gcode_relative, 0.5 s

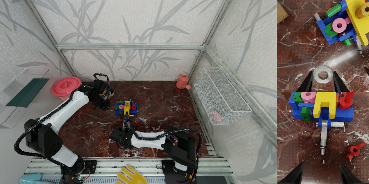R 224 23 61, 70 10 -71, 10 -99 -4, 65. L 337 165 158, 22 -13 -97, -49 -87 1, 31. Camera -53 -57 797, 64 0 -77, 0 -100 0

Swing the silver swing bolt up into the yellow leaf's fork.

T1 G91 G1 X-4.0 Y4.4 Z-12.1 A-0.2 B-1.5 C-1.1 S65.3
T2 G91 G1 X0.0 Y0.0 Z0.0 A0.0 B0.0 C0.0 S21.0
